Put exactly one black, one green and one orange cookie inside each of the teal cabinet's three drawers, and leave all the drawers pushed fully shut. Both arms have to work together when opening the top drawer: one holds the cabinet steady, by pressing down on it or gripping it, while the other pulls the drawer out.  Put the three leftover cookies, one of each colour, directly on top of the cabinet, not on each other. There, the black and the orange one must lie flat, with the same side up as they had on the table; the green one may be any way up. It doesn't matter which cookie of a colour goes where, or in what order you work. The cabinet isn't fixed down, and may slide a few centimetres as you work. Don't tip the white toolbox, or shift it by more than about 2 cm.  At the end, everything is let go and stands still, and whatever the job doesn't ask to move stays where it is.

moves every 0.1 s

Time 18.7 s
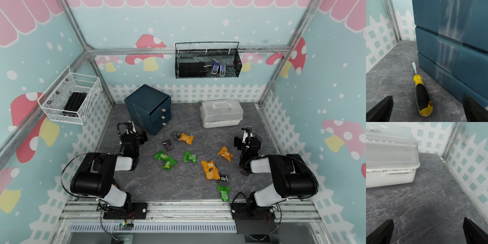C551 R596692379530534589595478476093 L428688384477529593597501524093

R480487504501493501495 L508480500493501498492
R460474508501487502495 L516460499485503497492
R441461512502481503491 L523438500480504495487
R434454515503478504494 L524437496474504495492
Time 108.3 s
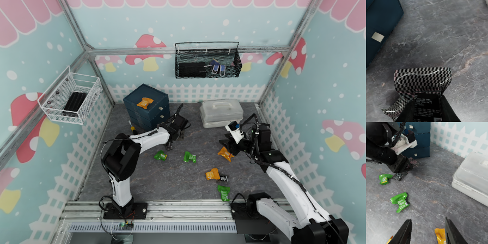C551 R550661355438548562571500571044 L489693385502581559600502493030

L482431520504509499490
L481434517503510500490
L483443513500512501490
L483449511498513502490
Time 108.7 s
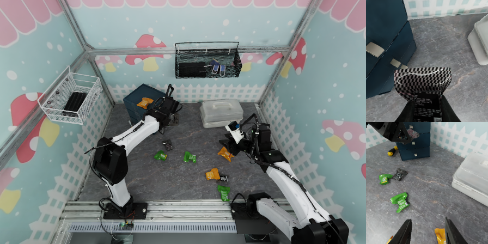C551 R550661355438548562571500571044 L483668394508575566599499489030

L483450511498513502490
L481450514499513502490
L481454516499514502490
L478466523498514502490
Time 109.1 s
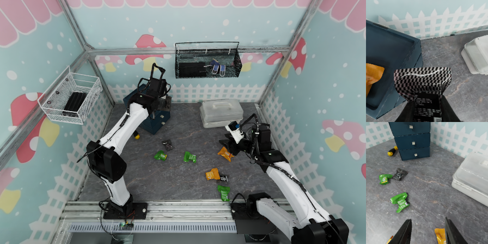C551 R550661355438548562571500571044 L475643400513569571598499482030

L476478530496515503490
L477501533495515503490
L479516533494514502490
L482526531494514501490
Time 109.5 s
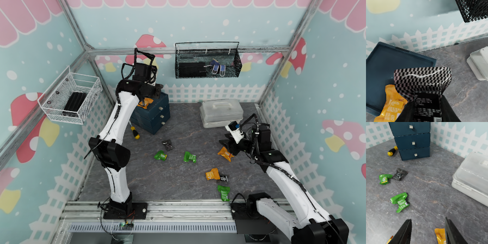C551 R550661355438548562571500571044 L464636411516568571597502476030

L484527534496514500490
L484525536498513499490
L488523531499512499490
L496522521499510499490
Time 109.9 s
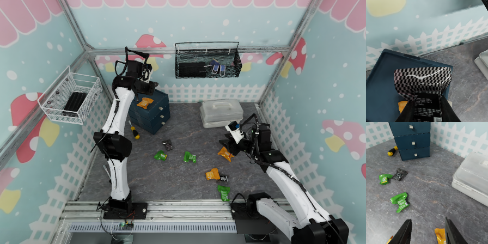C551 R550661355438548562571500571044 L455640421520569570596502471030

L504522512498509499490
L510526512497508499490
L511532516496507499490
L511538519495506499490
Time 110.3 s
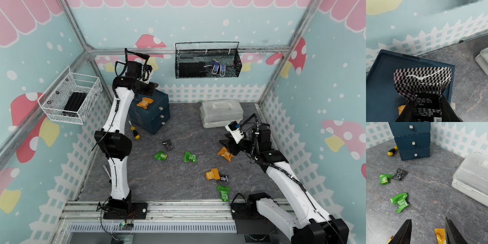C551 R550661355438548562571500571044 L456643422522570568595502468030

L512541521495505500490
L511536519496504499490
L510530518498504499490
L509520515500504499490
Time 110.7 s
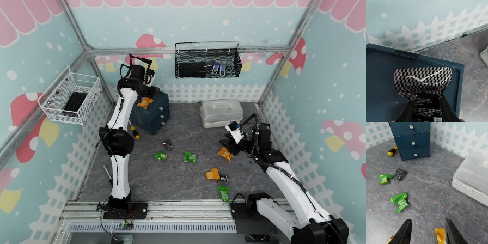C551 R550661355438548562571500571044 L456651425521574564595501467030

L509515513501504499490
L508513511501504499490
L508513510501504499490
L508514510500504499490
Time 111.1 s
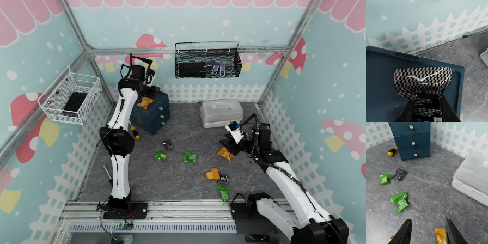C551 R550661355438548562571500571044 L456651426522573565594501467030

L507515509500504499490
L507515507499504499515
L506512505499503499515
L504506502499502499514
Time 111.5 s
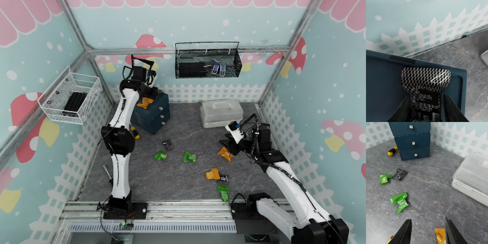C551 R550661355438548562571500571044 L458654428524573564594501465043

L502503500
hold
hold
L496483491502499499500
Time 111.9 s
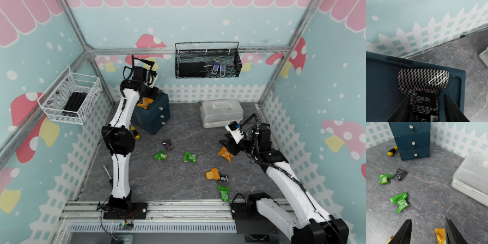C551 R550661355438548562571500571044 L458655428525573564593500464043

L493465483504499499500
L498462470503495499500
L504455458503492500500
L505457453502489500500
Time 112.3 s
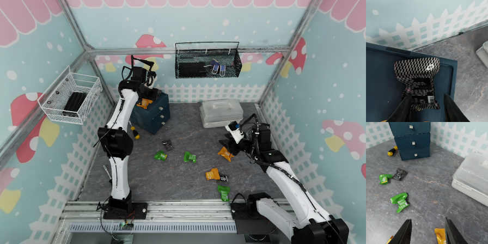C551 R550661355438548562571500571044 L460651421524574563594500465043

L510464455501486500508
L508478457499483501508
L503489460496482502500
L498492468497484502500
